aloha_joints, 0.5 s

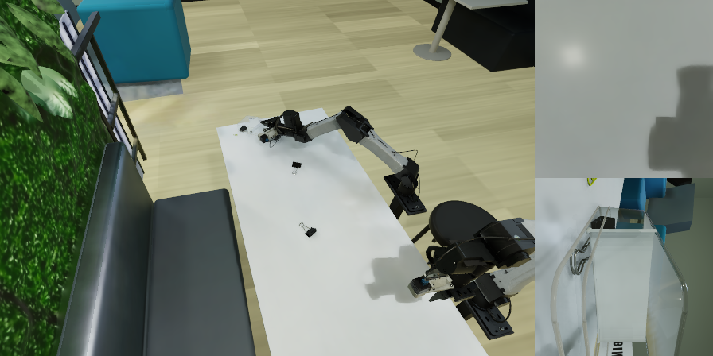R joints -46 154 112 29 2 -90, 498 -744 51, 66 -72 -23, 16 -17 97, 41. L joints -2 74 76 -74 -2 -6, 262 226 204, 30 2 -95, 7 -100 0, 26. Camera 727 422 979, -14 -66 -74, -98 22 -1
[-0.036, 1.288, 1.318, -1.299, -0.031, -0.100, 0.28, -0.795, 2.693, 1.959, 0.500, 0.033, -1.571, 0.45]

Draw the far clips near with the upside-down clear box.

[-0.036, 1.288, 1.318, -1.299, -0.031, -0.100, 0.28, -0.824, 2.318, 1.221, 0.817, 0.033, -1.582, 0.00]
